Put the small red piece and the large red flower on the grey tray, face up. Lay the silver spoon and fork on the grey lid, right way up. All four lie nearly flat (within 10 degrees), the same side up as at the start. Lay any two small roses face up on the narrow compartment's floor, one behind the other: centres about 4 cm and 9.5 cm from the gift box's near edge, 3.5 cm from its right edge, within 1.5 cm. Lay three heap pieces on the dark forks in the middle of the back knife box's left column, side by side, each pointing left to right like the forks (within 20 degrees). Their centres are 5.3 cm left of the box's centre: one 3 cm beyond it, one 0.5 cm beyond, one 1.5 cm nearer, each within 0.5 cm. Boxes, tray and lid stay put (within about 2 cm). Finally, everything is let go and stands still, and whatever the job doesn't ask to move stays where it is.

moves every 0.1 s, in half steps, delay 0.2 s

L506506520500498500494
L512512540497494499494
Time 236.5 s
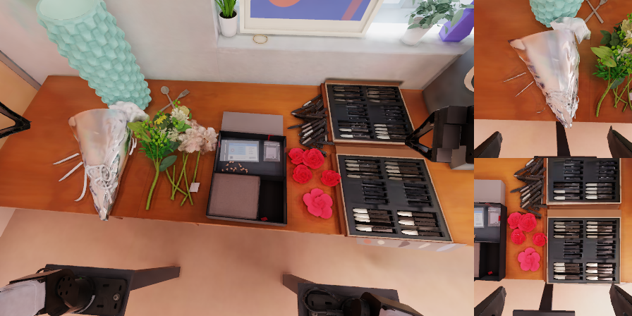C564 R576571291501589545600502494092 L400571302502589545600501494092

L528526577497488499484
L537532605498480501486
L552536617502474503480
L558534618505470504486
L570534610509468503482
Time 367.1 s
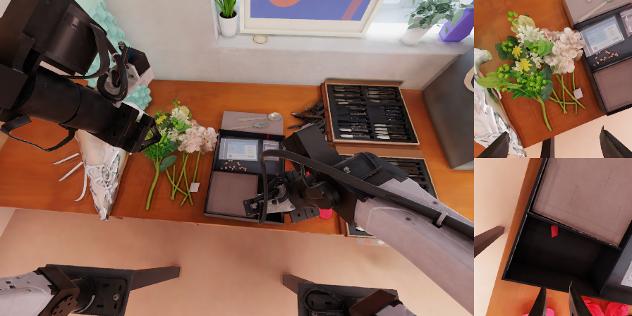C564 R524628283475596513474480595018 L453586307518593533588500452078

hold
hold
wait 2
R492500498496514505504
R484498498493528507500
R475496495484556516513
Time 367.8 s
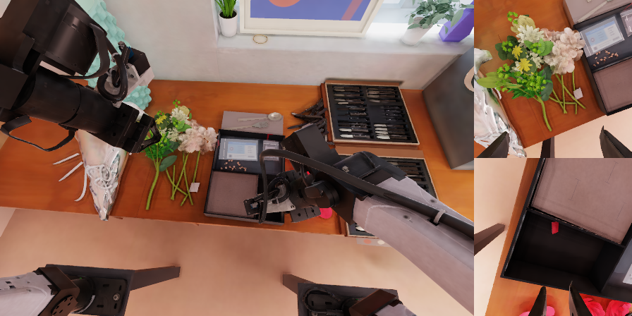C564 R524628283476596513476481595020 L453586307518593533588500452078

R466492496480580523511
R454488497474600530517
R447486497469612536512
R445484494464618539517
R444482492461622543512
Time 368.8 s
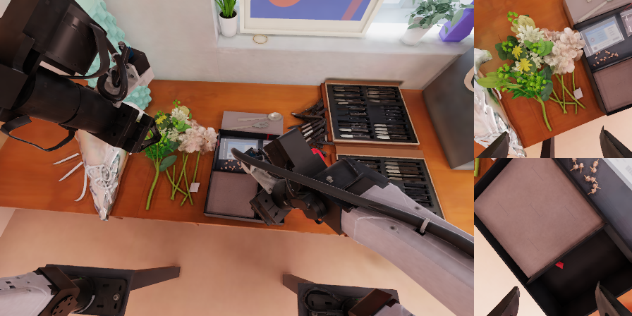C564 R512626283466592517580519557072 L453586307518593533588500452078

R455480487457592536508
R465488487466568528506
R472494490473548521500
R477496491484528516500
R481496493491516511500
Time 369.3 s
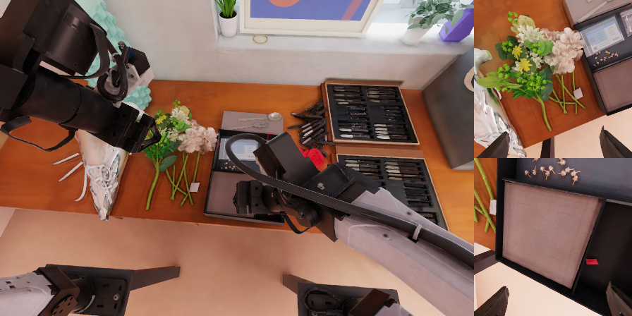C564 R506625282460590517592540503087 L453586307518593533588500452078

R484498491496508508500
R486498490496504505500
R487500492497500507500
R488500493
R490500492
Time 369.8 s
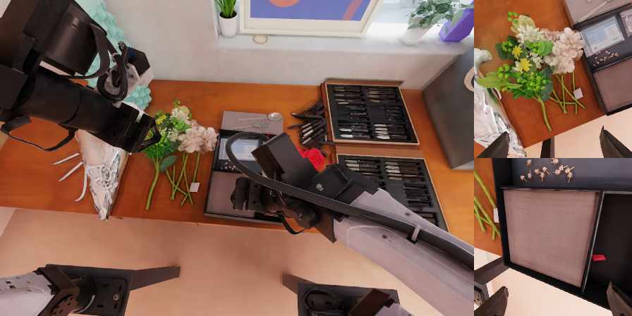C564 R505624282459590517590542496087 L453586307518593533588500452078

R496502491
R498504494
R501504494
R502504496
R504506495
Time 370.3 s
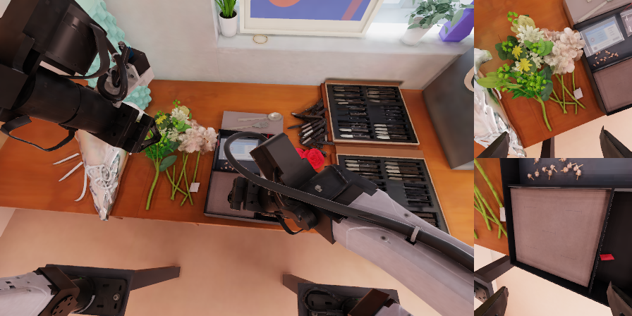C564 R504624282456588517589545496087 L453586307518593533588500452078

R504504495
R503502498
hold
hold
hold
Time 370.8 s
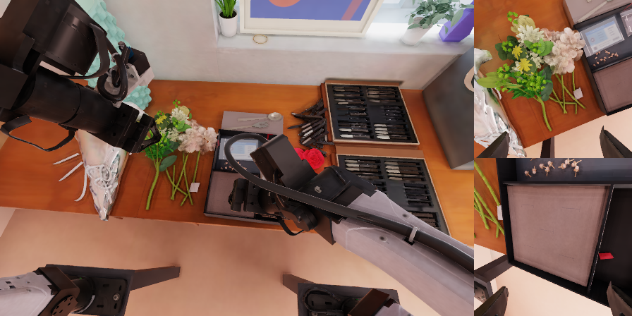C564 R504624281457589516590544495087 L453586307518593533588500452078

R498500516498502497500
R496500529497502495500
R492502539497502495500
R490496546498500497500
R494490538
R495488528
R496488519
R496490519
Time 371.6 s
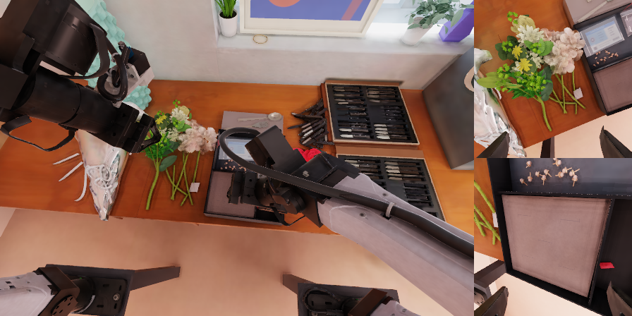C564 R503626284459590513591542493087 L453586307518593533588500452078

R496490519
R496490519
R497492514
R500496507
R499512503498500497500
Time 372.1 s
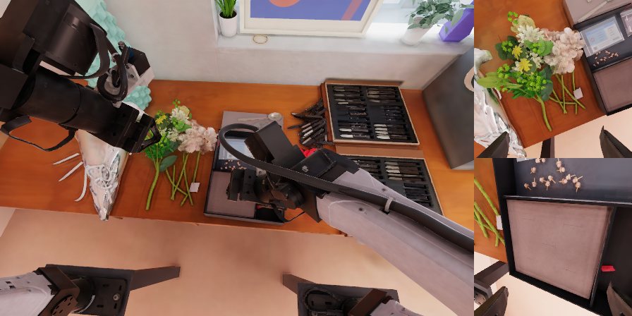C564 R503625286459590514591542494087 L453586307518593533588500452078

R499524503494500494500
R500534500493502493500
R500536500493502493500
R500536500493502493500
R501540502493502493500
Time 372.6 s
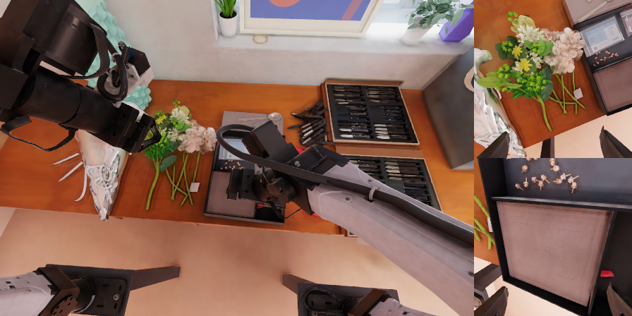C564 R503629286462592509592539493087 L453586307518593533588500452078

R499534503494502494500
R499528503495502496500
R498516504
R497506507
R497500507
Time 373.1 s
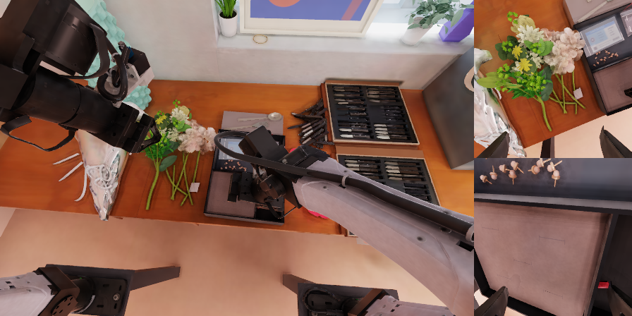C564 R503636285466594503594534490087 L453586307518593533588500452078

R497500507
R497500507
R497500507
hold
hold
hold
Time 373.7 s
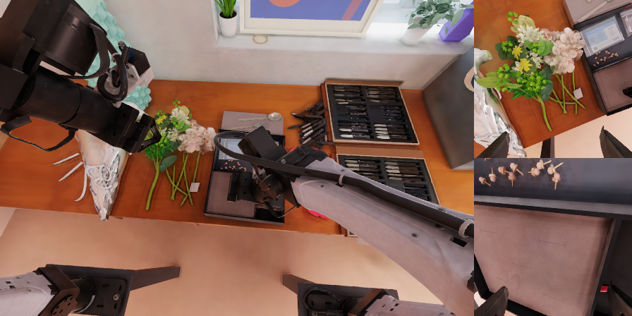C564 R503636286466594504593535491087 L453586307518593533588500452078

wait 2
R496502498
R492504498500500500500
R493504497
R495504496
R496506498
R498512497
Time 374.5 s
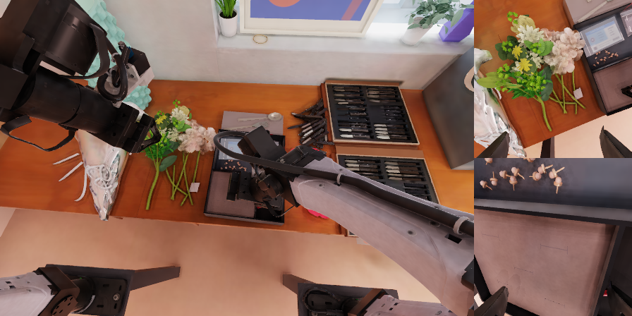C564 R502637287465594505593535490087 L453586307518593533588500452078

R498514494
R502516492
R502516489
R504514488
R504512485
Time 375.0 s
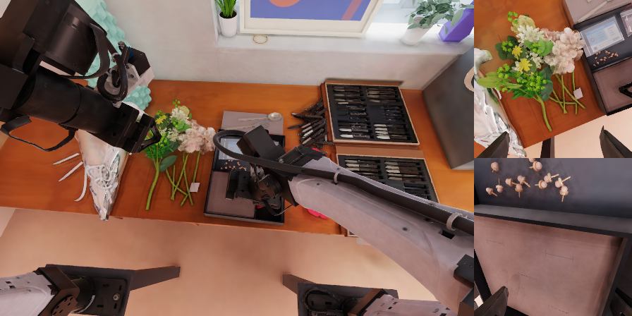C564 R501637288464593506593536491087 L453586307518593533588500452078

R504512485
R504512485
R504510485
R509510477
R512510468
R513504465
R516504460
R516504460
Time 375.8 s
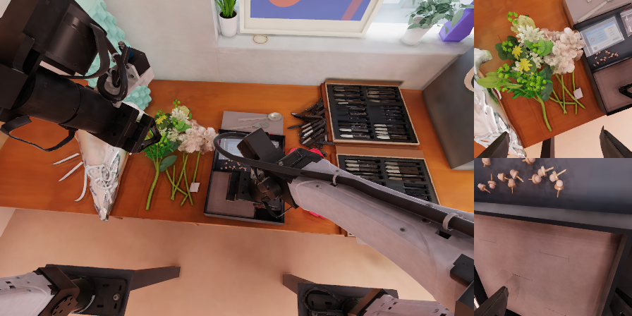C564 R502638286464593506593536490087 L453586307518593533588500452078

R517504462
R513502469
R510502476
R508500483
R508500483
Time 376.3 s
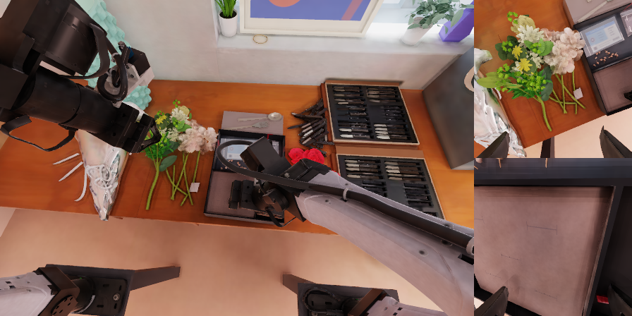C564 R503638282464593505593536490087 L453586307518593533588500452078

R508500483
R508498483
R508498483
R507496488
R504494495
R503494498
R502476499506500501500
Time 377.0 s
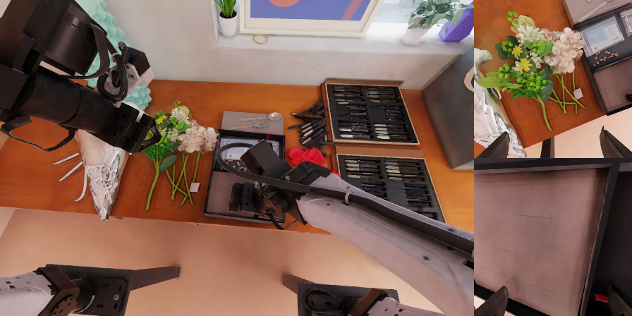C564 R504638281465594504593535490087 L453586307518593533588500452078

R500458500511500505500
R499434506518500512500
R500422507522500514500
R501436504517500510500
R502454503513500508500
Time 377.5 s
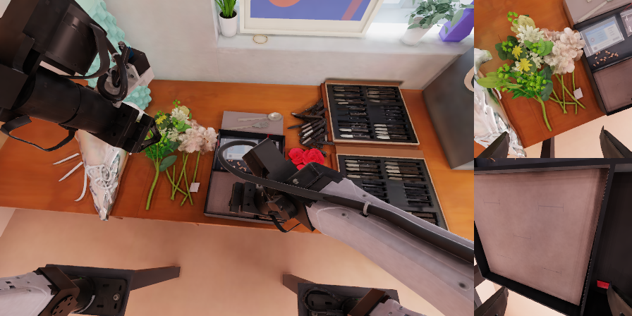C564 R504630280461591510591540493087 L453586307518593533588500452078

R502476503508500504500
R502484503
R502490503
R502492503
R502492503
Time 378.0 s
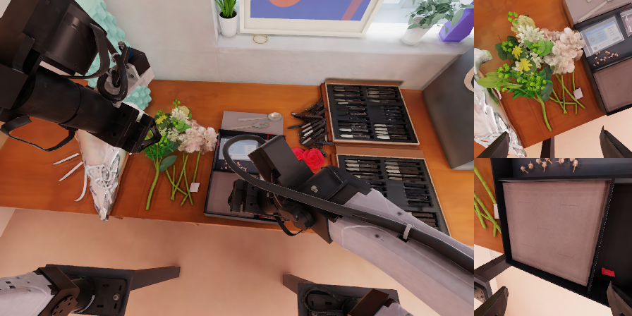C564 R504625280458589514590544494087 L453586307518593533588500452078

R502492503
R502494503
R502496503
R502498503
hold
hold
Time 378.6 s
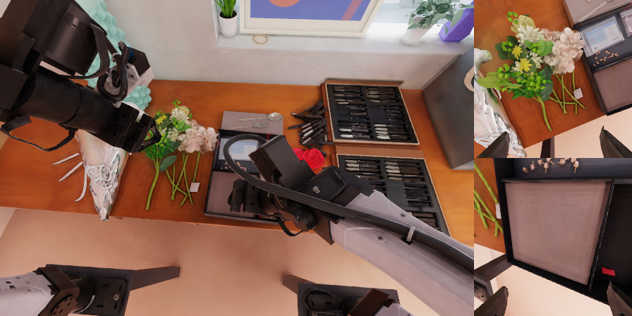C564 R504625280457589515590544495087 L453586307518593533588500452078

R513500501502500496471
R526502502504502492471
R542508501504502488460
R553516500505502482460
R546522500502502482460
R533522502500500486474
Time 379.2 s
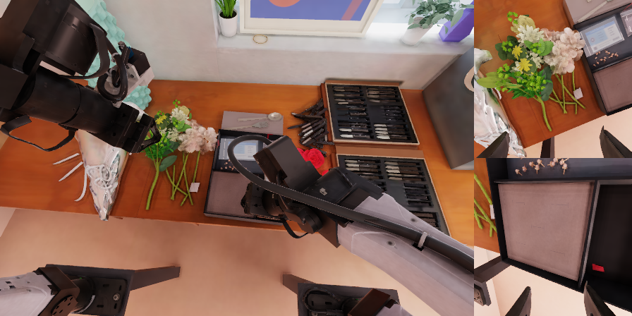C564 R509625280462591516592540494026 L453586307518593533588500452078

R519516504500500490491
R513514501498498494500
R509512499
R507512500
R507512500
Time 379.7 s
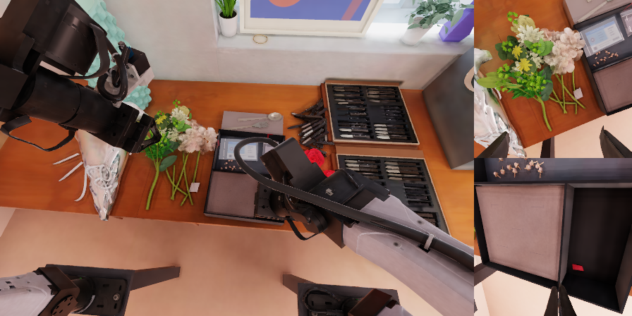C564 R512626280466593517593535494000 L453586307518593533588500452078

R504512499
R503512498
R502510499
R502508499
R500504500
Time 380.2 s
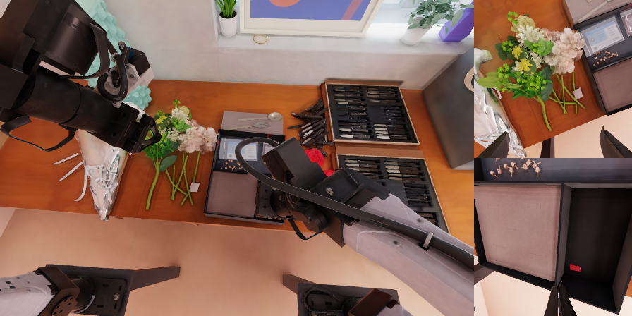C564 R513627280467593516594534494000 L453586307518593533588500452078

hold
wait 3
R506500498504484495500
R511500498508466490500
R520500494514432481500
R524496496519402475500
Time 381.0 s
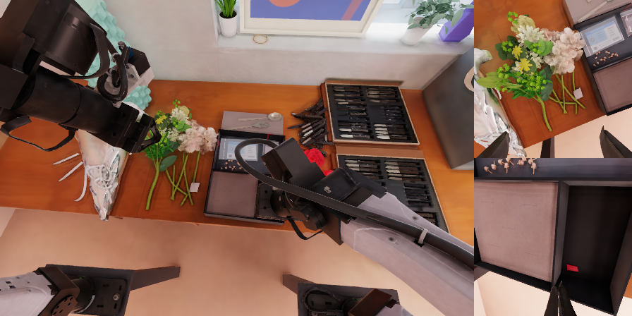C564 R514628279469594514595531499000 L453586307518593533588500452078

R524486500524378474500
R519476511527364479500
R517470515527358487500
R519470514524354489500
R516472513517364493500
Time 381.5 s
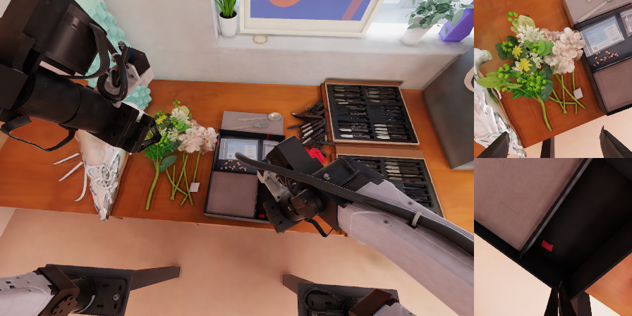C564 R523630274481598498571515568000 L453586307518593533588500452078

R512476514515374497500
R504484517510404500500
R500490517507430503500
R493490519507458503500
R491486518508476504500
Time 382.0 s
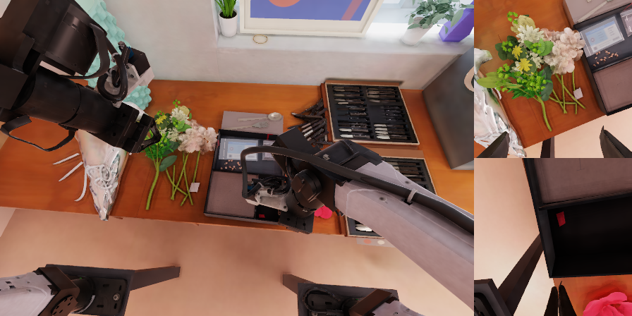C564 R527630273489599490520512597000 L453586307518593533588500452078

R489482519508488504500
R488482518506494506500
R488482518506498506500
R488482518506498506500
R490486514505500504500
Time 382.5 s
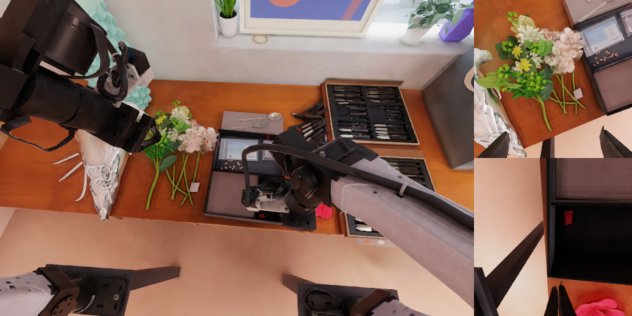C564 R527630273490599489510512599000 L453586307518593533588500452078

R493492507
R497496502
hold
hold
R481500496507504503514
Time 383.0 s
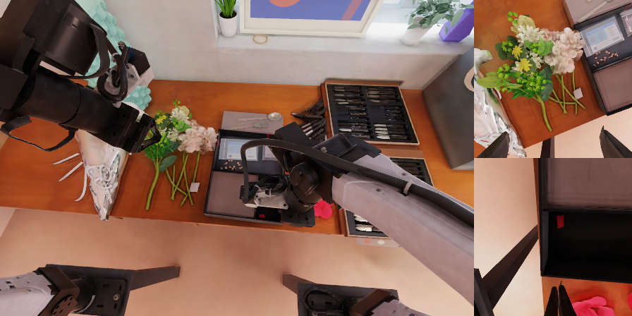C564 R526628275488599492509510599000 L453586307518593533588500452078

R464502490513506505508
R447502483521510510510
R445504472523514513505
R463508467517516510508
R480510470510518508500
R495512479504516502500
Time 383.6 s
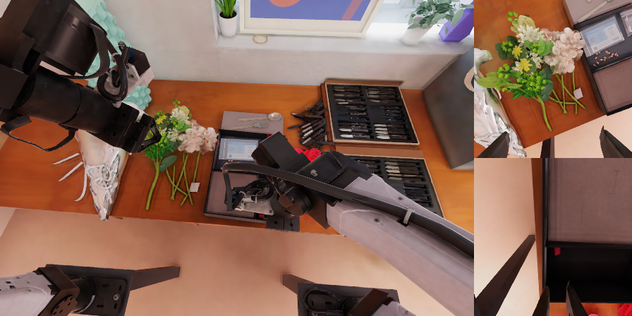C564 R515627274479598505510497599016 L453586307518593533588500452078

R503512483502512499500
R508512487501508497500
R508512487
R508510487
R508510487
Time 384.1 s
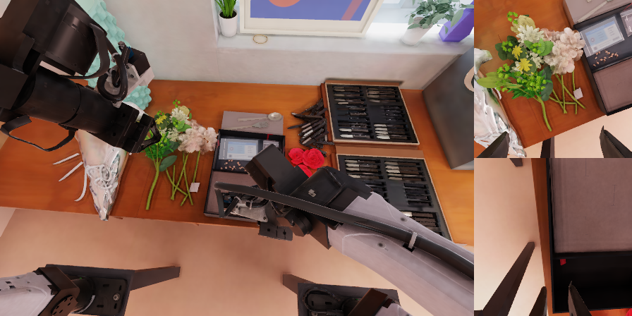C564 R513627273478597508516495599017 L453586307518593533588500452078

R506508491
R503504498
R502514499498500497500
R500524500494500494500
R500536500492500491500
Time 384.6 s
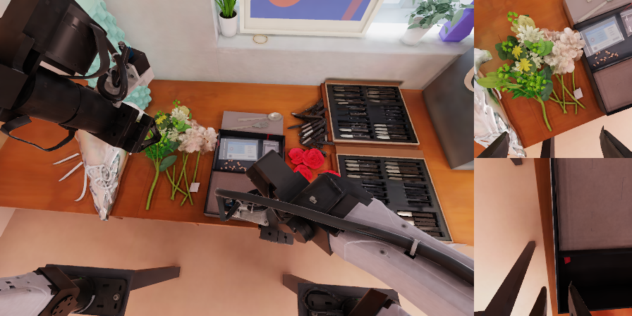C564 R514629272479597509517495598017 L453586307518593533588500452078

R501548497488500489500
R502550496487498487500
R506550494485498488500
R504544495486498490500
R504540495489498491500
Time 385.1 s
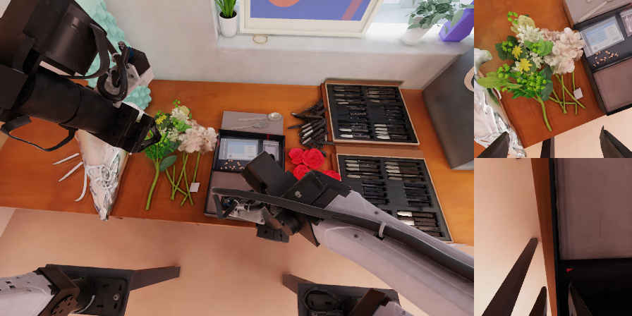C564 R514636272485599503517500599017 L453586307518593533588500452078

R504528495491498494500
R502520496494498494500
R502514496495498496500
R503514498
R503512498
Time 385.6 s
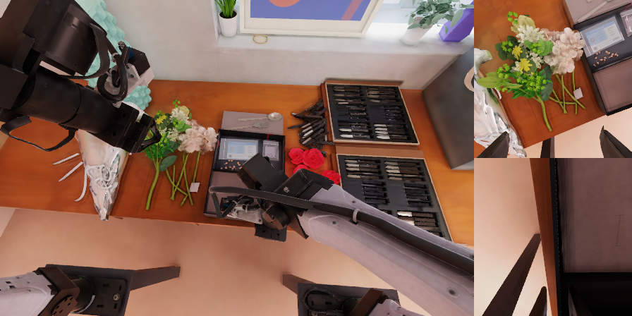C564 R514639272487599500517502599017 L453586307518593533588500452078

R503512498
R502510499
R500506500
hold
hold
hold
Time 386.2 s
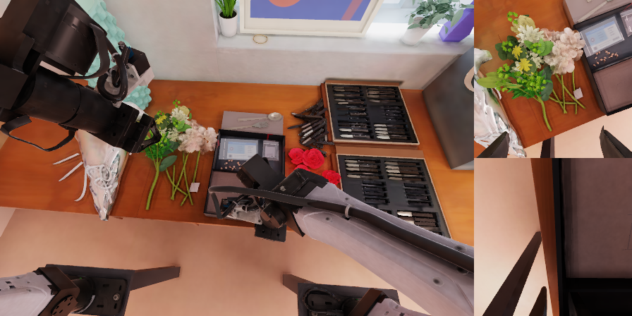C564 R515640271488599498517504598017 L453586307518593533588500452078

hold
R497500499
R494502499
R494502499
R496502498
R496506498
R496510498
R499512496
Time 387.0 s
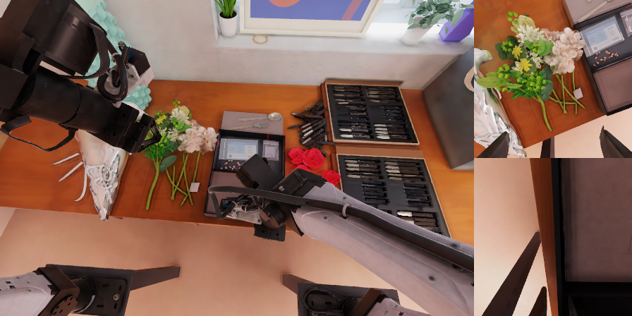C564 R514641272488599499516503599017 L453586307518593533588500452078

R502514492
R503510491
R503508491
R502504492
R501504494
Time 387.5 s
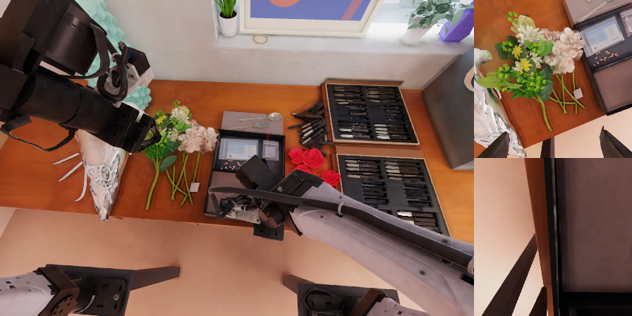C564 R514642272488599499516503599017 L453586307518593533588500452078

R501504494
R500502493
R503502498499502498510
R505502504499502498510
R507502510500502500515
R506500515500502500511
R506500520502502499514
R508502523503502498510
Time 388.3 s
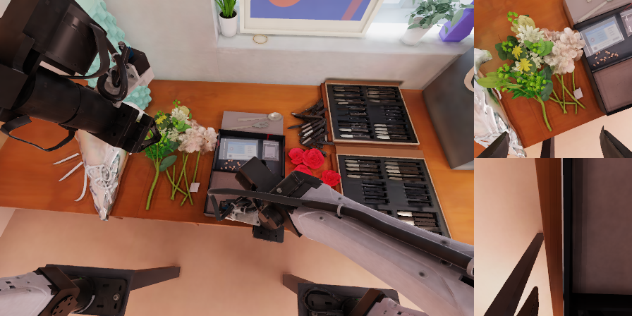C564 R513642270487599497515505599036 L453586307518593533588500452078

R508500526503502498505
R510500525505504497500
R508500523505504497500
R508498523505504497500
R508498523505504497500
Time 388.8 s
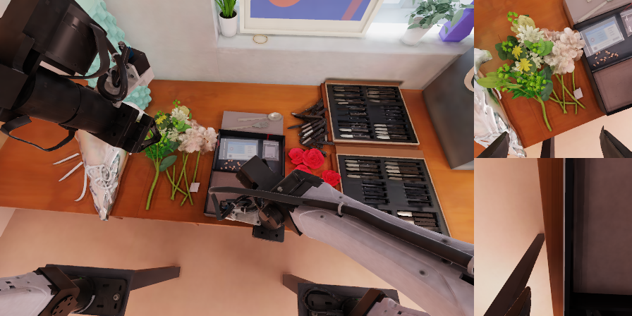C564 R513642270486599496514506599045 L453586307518593533588500452078

R508498523505504497500
R508496523505504497500
R508496523505504497500
R508494523505504497500
R508494523505504497500
R507476524507504500500
R505460525512504504500
R502434528519504511500
R497410524526504516500
R496414522524502518500
R496430519520502515500
R497454517513502508500
